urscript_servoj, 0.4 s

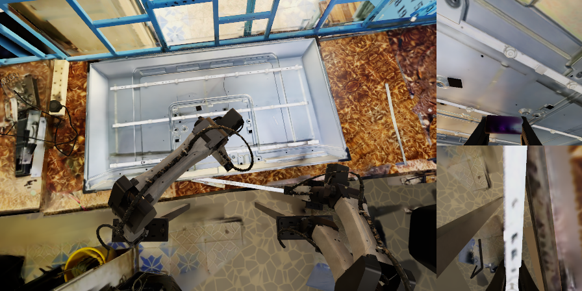R joints -18 67 20 -45 -11 -98, 121 -314 4, 2 20 -98, 99 -17 -2, 14. L joints -46 120 102 -70 -13 99, 315 41 111, 18 13 -98, -58 82 0, 32. Camera 150 -4 866, 20 2 -98, -2 -100 -2
servoj([-0.3138, 1.1731, 0.3456, -0.7871, -0.1972, -1.7148]) # right
rq_move(217) # right
servoj([-0.7968, 2.0920, 1.7792, -1.2184, -0.2209, 1.7317]) # left
rq_move(168) # left

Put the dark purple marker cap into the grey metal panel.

servoj([-0.2921, 1.2035, 0.3754, -0.7994, -0.1992, -1.7826]) # right
rq_move(255) # right
servoj([-0.7012, 2.1823, 1.7451, -1.1178, -0.1983, 1.7573]) # left
rq_move(255) # left
